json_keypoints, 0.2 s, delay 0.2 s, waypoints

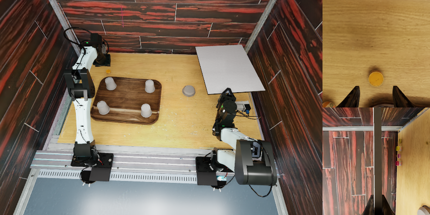R 328 -359 191, 95 -32 -5, -5 0 -100, 9. L 590 343 73, 42 3 -91, 7 -100 0, 45. Camera -190 -31 886, 50 1 -86, 3 -100 1
{"right": {"points": [214.3, -320.5, 196.4, 328.6, -359.0, 205.1, 327.0, -359.2, 175.9]}, "left": {"points": [538.9, 339.6, 181.9, 591.8, 310.3, 73.2, 587.4, 375.5, 73.1]}}

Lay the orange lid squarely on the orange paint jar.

{"right": {"points": [214.4, -321.3, 196.6, 328.6, -359.3, 201.1, 327.6, -359.4, 181.1]}, "left": {"points": [546.1, 340.2, 132.9, 596.7, 310.9, 23.3, 592.4, 375.3, 23.1]}}
